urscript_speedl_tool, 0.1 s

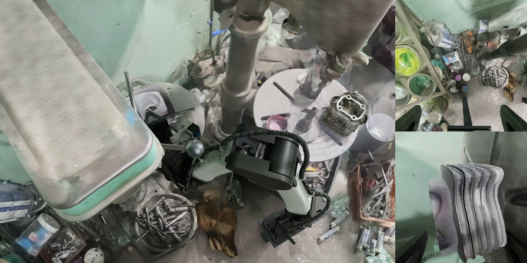R -128 896 416, -38 35 86, 13 94 -33, 93. L -433 663 82, -22 89 40, 87 -1 50, 94. Camera 947, 0 91 41, 100 0 0

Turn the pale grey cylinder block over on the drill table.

speedl(in_tool([-0.005, 0.020, 0.003, 0.00, 0.00, 0.00]), a=5) # right
rq_move(63) # right
speedl(in_tool([0.000, 0.000, 0.000, 0.00, 0.00, 0.00]), a=5) # left
rq_move(0) # left
